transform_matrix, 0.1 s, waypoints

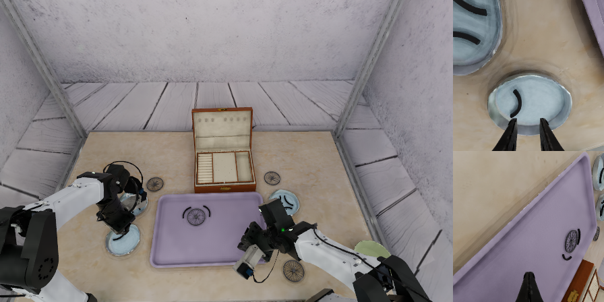R 200 -108 64, 16 62 -77, 45 64 62, 0. L 262 270 54, -5 1 -100, -57 -82 2, 24. Camera -120 -51 869, 66 -2 -75, -1 -100 1
right matrix: -0.879 0.447 0.164 0.200 0.444 0.645 0.622 -0.108 0.172 0.620 -0.765 0.064; gripper: 0.000
left matrix: 0.818 -0.574 -0.046 0.262 -0.574 -0.819 0.012 0.270 -0.045 0.016 -0.999 0.054; gripper: 0.024

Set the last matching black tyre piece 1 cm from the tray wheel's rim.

right matrix: -0.873 0.456 0.171 0.200 0.456 0.642 0.617 -0.108 0.172 0.617 -0.768 0.063
left matrix: 0.781 -0.625 -0.002 0.261 -0.625 -0.781 -0.002 0.281 0.000 0.002 -1.000 0.055
